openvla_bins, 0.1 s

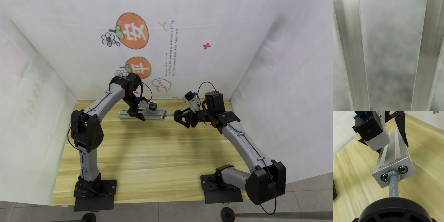R 61 25 823, -85 4 53, 46 -44 77, 58. L -114 19 930, 43 58 70, -32 82 -48, 60. Camera 949, 1 -51 -86

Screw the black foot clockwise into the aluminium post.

128 128 128 92 128 150 50 128 128 128 128 129 130 53
